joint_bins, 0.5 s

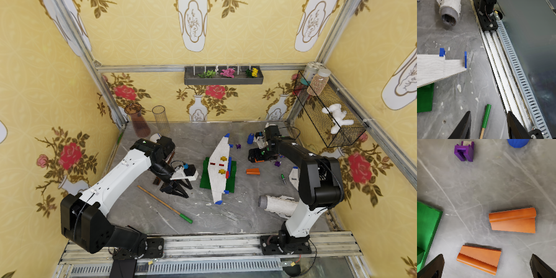R joints 3 102 69 -38 -10 -6, 392 -256 83, 33 19 -93, 20 -97 -13, 92. L joints -25 84 74 -85 48 78, 154 95 227, -36 -66 -66, -93 28 22, 39. Camera -109 17 849, 64 -1 -77, -2 -100 0

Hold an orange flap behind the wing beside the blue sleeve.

115 119 99 157 124 106 252 128 127 127 128 128 127 109
